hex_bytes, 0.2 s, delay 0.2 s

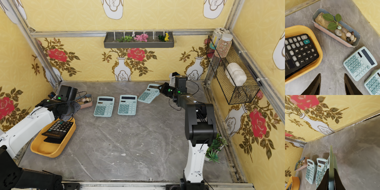R 91 704 685, -56 42 71, 68 72 12, 8. L -398 673 501, -28 78 56, 65 -27 71, 41. Camera 859, -2 75 67, 100 3 0

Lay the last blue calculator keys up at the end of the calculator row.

80583586A8E26C0746FFF8008008008008008008F1
